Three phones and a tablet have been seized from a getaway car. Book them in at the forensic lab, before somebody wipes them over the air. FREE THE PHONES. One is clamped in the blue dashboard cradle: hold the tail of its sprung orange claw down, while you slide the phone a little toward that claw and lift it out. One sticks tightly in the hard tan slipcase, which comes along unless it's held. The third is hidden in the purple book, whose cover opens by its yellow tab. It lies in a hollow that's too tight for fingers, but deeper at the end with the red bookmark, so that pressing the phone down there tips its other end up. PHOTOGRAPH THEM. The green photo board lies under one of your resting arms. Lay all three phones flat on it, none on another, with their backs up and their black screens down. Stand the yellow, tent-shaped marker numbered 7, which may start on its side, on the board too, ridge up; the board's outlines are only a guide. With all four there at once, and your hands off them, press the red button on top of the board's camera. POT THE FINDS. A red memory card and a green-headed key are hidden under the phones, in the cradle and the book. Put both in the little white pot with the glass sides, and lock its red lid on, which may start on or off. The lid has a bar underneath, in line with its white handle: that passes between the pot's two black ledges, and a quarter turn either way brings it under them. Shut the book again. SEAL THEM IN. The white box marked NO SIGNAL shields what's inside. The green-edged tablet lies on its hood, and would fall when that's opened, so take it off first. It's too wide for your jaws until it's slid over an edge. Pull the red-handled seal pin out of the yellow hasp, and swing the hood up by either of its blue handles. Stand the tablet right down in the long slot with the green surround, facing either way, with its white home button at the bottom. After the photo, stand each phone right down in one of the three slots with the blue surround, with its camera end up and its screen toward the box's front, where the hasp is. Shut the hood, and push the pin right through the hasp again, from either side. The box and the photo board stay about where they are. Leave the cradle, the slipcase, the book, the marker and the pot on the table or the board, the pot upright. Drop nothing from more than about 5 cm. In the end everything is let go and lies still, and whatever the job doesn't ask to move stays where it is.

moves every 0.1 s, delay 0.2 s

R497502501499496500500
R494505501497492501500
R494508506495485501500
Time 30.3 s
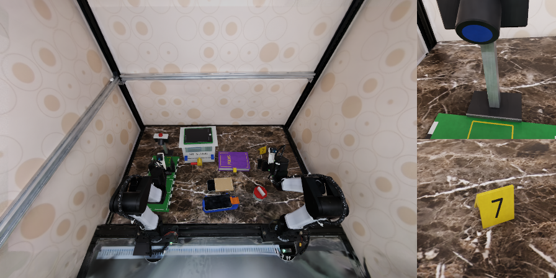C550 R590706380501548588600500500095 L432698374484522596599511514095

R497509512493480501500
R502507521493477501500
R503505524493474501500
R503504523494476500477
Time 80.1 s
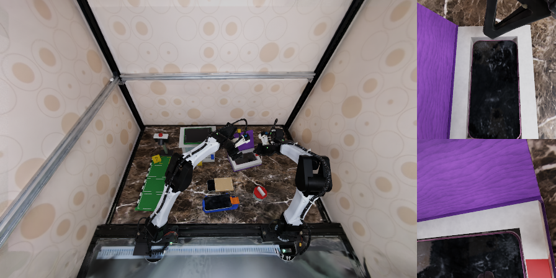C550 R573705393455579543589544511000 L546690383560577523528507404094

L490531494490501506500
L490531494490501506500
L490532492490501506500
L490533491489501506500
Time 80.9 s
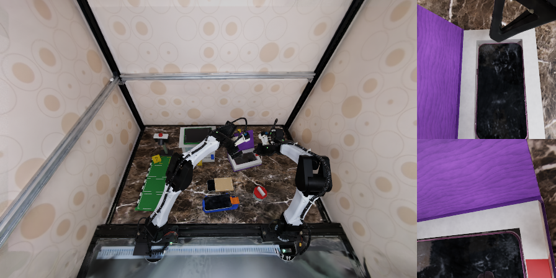C550 R573705393455579543589544511000 L546689385560576524527508404094

L492521491492500505500
L495510492495500503500
L497505494497500502500
L499503496
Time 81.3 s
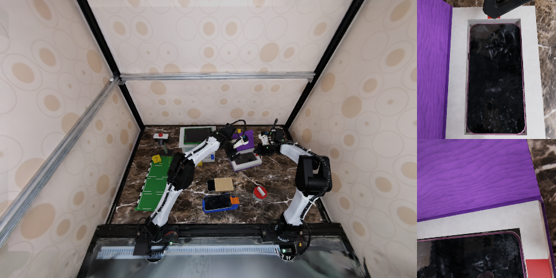C550 R573705393455579543589544511000 L544696384557581518527502404094

L500502498
L500502498
L501501499
hold
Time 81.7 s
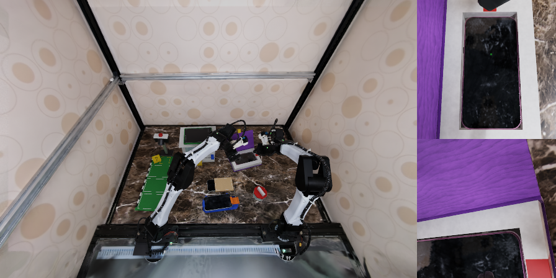C550 R573705393455579543589544511000 L543697383556582516527501404094

R500501502501500500500
R500501504503500500500
R500508506503500500500
R500515506503500500500
R500520504
R500521501
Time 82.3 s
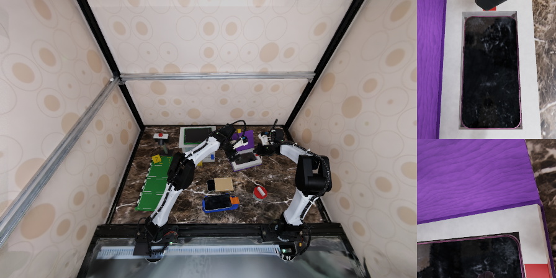C550 R573706393456578544589544512000 L543697383555582516527501404094

R499513502
R500509503502500500500
R500507504
R500506502
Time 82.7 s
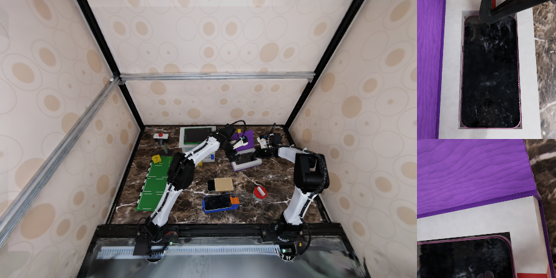C550 R573713393456578543589544512000 L543697383555582516527500404094

R500508500
R500507500
R500506501500500500500
R500507500
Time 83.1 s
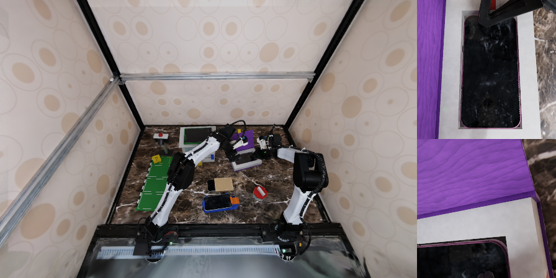C550 R573715393455578544589544512000 L543697383555582516527500404094

R500511498
R501511497
R501512495497501500500
R501512493495501500500
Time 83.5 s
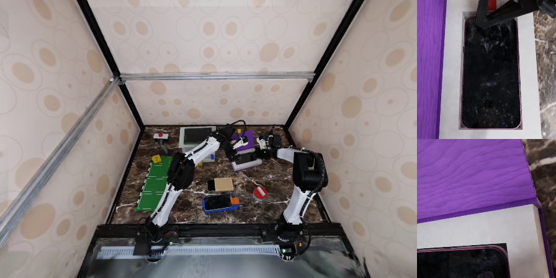C550 R573716394455577546589544514000 L543697383555582516527501404094

R501511493495501500500
R501511493495501499500
R501510492495501499500
R501510492495501499500
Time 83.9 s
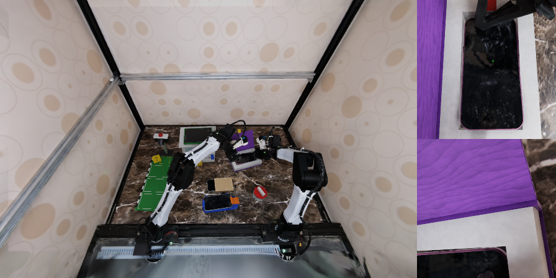C550 R573716395454576546589544514000 L543697383556582516527501404094

R502510493495501499500
R502510493495501499500
R502509493496501499500
R502506494497501499500
R501503495
R501503496
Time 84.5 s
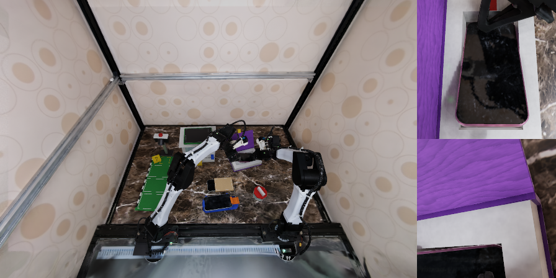C550 R573718394455577545589544513000 L543697383555582516527501404094

R501503496
R502503496
R501503496
R501503496
R501502496
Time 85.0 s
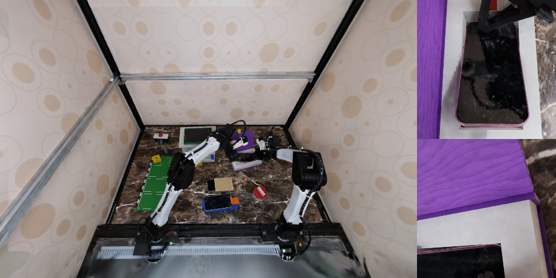C550 R573718394455577545589544513000 L543697383555582516527501404094

R501502496
R501502496
R500502497
R500501498
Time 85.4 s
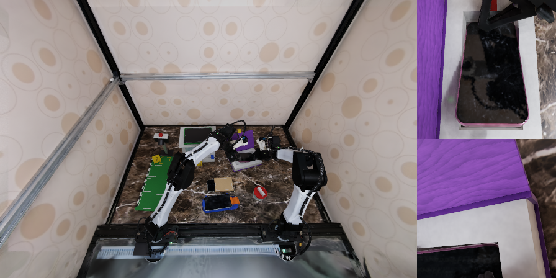C550 R573718394456577545589544512000 L543697383555582516527501404094

R499501498
R500501498
R500501498
hold
R499501498
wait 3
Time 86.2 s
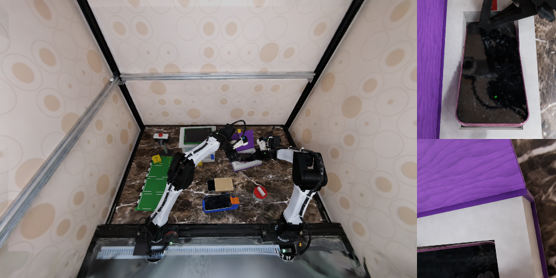C550 R574718393456578545589544512000 L543697383555582516527501404094

hold
R499500499499499501490 L501502501
L503503501
L508510502
L513516503
L518523503
L522525503500500501500
L522517504
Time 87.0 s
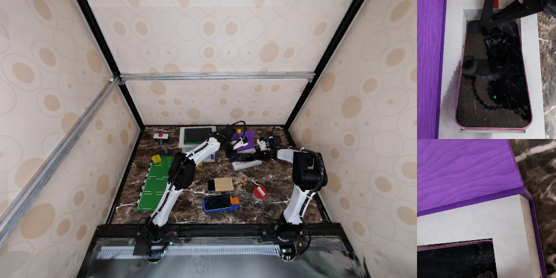C550 R574718393456578545589544511000 L544700383555582516527500404094

L521510506
L515504506502500498500
R498500501 L513501506502500498500
R498500502 L510498505
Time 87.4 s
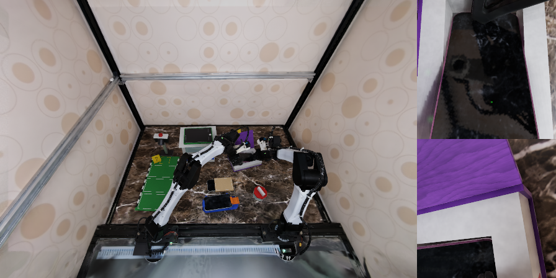C550 R574718393456578544589544511000 L548709383553584514527499404094

R498500502 L508497503
R498500502 L507496502
R498500502 L507496502
R498500502 L507496502
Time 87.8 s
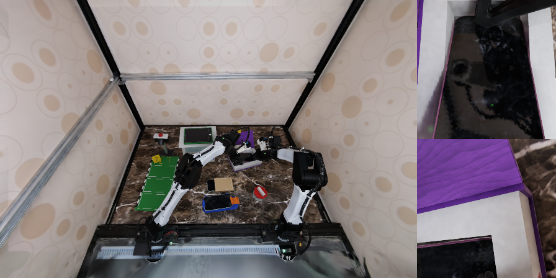C550 R574718393456578544589544511000 L549710384553584514527499404094

R498500502 L507496502
R498500502 L506497501501501499491
R499500502 L503499500501500499491
R498500502 L501500500500500500482
R499500502 L499501500500500500482
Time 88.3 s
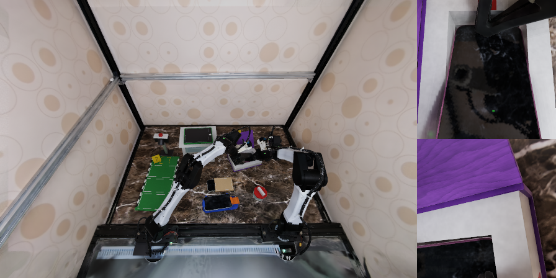C550 R574718393456578544589544511000 L551709384554583515527500404088

R499500502 L499501499500500500482
R499500502 L499501498499500500482
R499500502 L499501499499500500491
R499500502 L499501498499500500491
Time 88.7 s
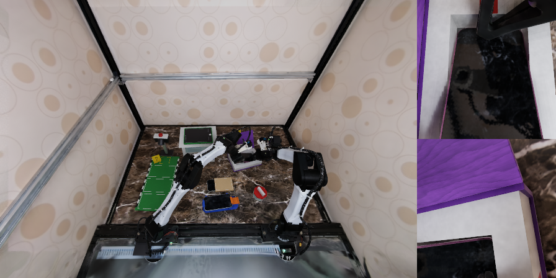C550 R574718393455578543589545511000 L551709385554582516527501404071

R499500501 L499501498499500500491
R499501500 L499502499
R499499498499500500500 L499502498
R499497495497500500500 L499501499
R498486493496500500500 L499502498
R498474492496500500500 L499501499
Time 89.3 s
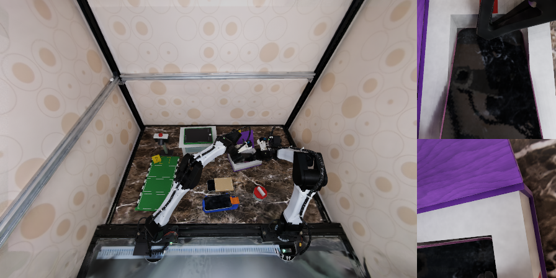C550 R574718393455578543589545511000 L551709385554582516527501404071

R499463497499500500500
R499453503504500500500
R499452513510500499500 L497499499
R501452522515501499500 L495498499500501500490
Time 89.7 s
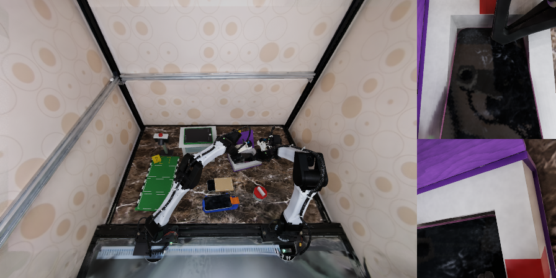C550 R574717388455582534588546506000 L552709385555582516527501404071

R502455527517501499500 L489496497
R503456530519501499500 L483494494499501502490
R503457531519501499500 L479487490497501504490
R503457531519501499500 L475480488496501505490
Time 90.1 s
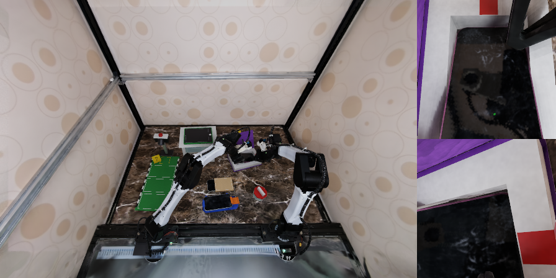C550 R573716385454584529588547504000 L552709385556581517527501404071

R503457531519501499500 L476480488496501505490
R503457531519501499500 L479476489497501504490
R503461529518501499500 L483474491497501503490
R503471523515501499500 L487473492498501503490
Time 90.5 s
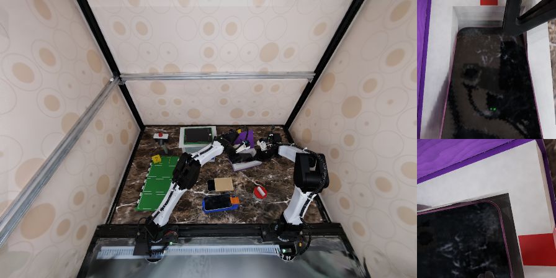C550 R573714386454583531588547505000 L548707383555582516527500404071

R502485515509501499500 L488471493
R502496509504501499500 L490469494
R502501505 L492469495500502500490
R502502503 L494468496501502499490
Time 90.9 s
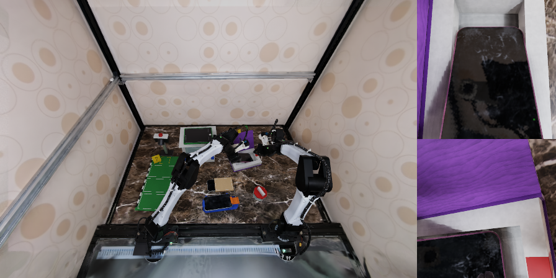C550 R573705392455578542588545511000 L546706383553584514528499404071

R502503501 L496466498502502498490
R502503500 L497465499503502497490
R501504499 L497466499503502497490
R501504499 L498466499503502497490
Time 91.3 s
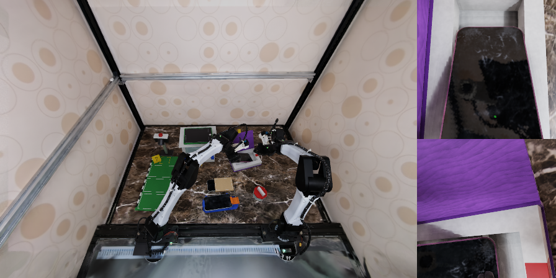C550 R573704393455578544589545512000 L545705382552584514528498404071

R501503499 L498466499503502497490
R500503499 L498466499503502497490
R500503499 L498466499503502497490
R500503499 L498467499503502497490
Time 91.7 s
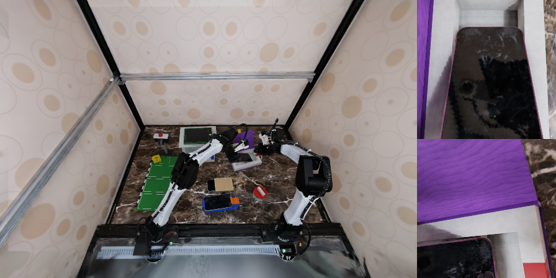C550 R574704393455578544589544512000 L545705382552584514528498404071

R500503499 L500469499504502497490
R500503499 L504473501504502496490
R500503499 L507480503505502495490
R500502499 L507490506504500496490
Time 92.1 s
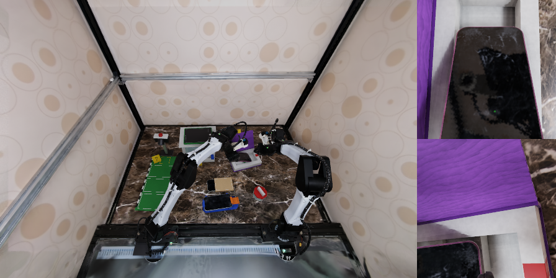C550 R574704393456578544589544512000 L543700381551585513528498404071

L505499505503500498490
L504504506
L502505505
L502505504
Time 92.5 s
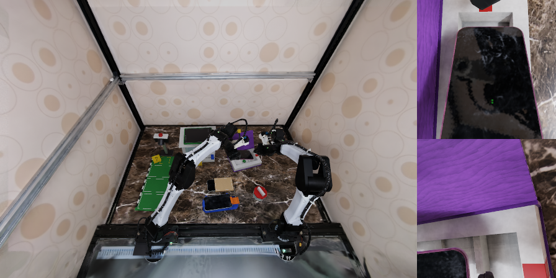C550 R574705393456578543589544511000 L544695382554583514526499403071

L501506502
L499507501
L498508500
L498508500
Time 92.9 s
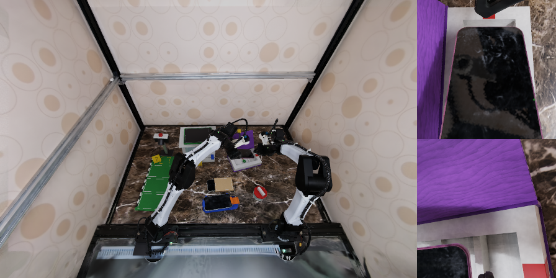C550 R574705393456578543589544511000 L545694383555582516526501403071

L498508499
L498508499
R500497501503498501500 L498508499
R499493501505496502500 L498507499498499501490
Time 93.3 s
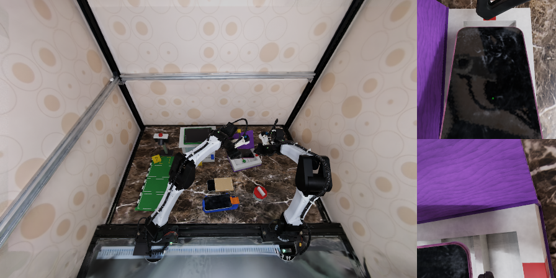C550 R574705393456578543589544511000 L545695383555582516526501403071

R501485500511492502500 L498503498496498500490
R503476498516488503500 L498500497494496499490
R507467494521485503500 L497488496490493496490
R508458491525483504500 L496477495486490494490
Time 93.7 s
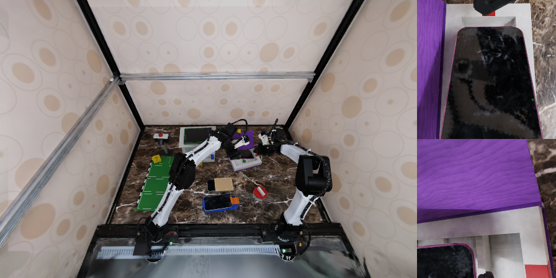C550 R574704393453577544588545515000 L544696382555582515527500404071

R505453489528482503500 L495462496483487490490
R501454487529482503500 L496448500483484486490
R497457484528482502540 L494447500482483485490
R494459482528482501540 L493447498481483485490
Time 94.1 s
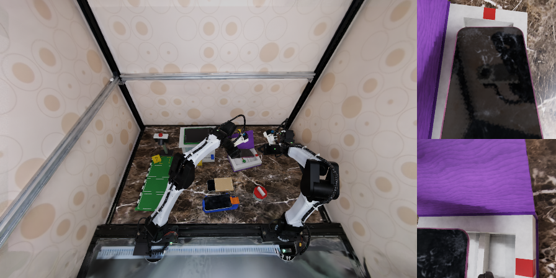C550 R578695391446567552584542533000 L544690382557581513536490407071

R492460481529482501540 L493444495481483484490
R490460479529482501540 L493441493482484482490
R487461478529482500540 L492440491482485482490
R485462477529483500529 L490435489483485481490
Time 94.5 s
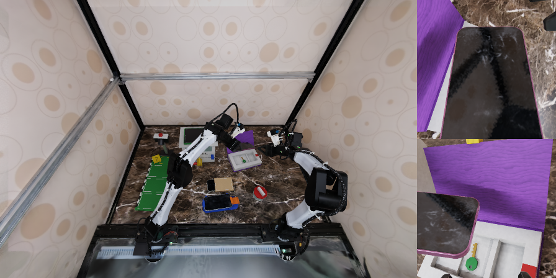C550 R578685386438553557578533554056 L542680384564576512550471418071

R482463475529483499512 L489434487483486481490
R481465474529484499505 L488437485483487481490
R479466474529484499500 L487444484482488481490
R476468473529484499500 L487450483482489481490
